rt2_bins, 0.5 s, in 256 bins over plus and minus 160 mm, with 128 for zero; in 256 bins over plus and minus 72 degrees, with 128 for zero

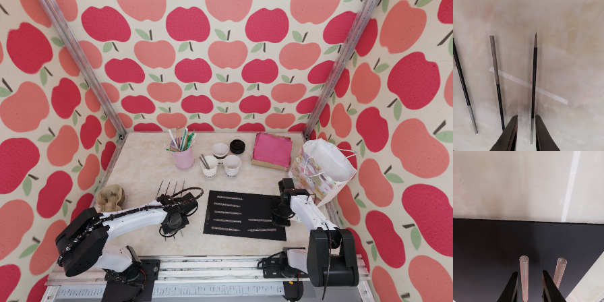R 178 -275 27, -1 17 -99, -100 5 1, 24. L 159 152 19, 8 7 -99, 43 -90 -3, 18. Camera -114 -48 890, 63 -2 -78, -1 -100 1

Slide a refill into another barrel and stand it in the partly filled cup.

0 128 128 126 128 128 128 189 128 128 126 128 128 127 203
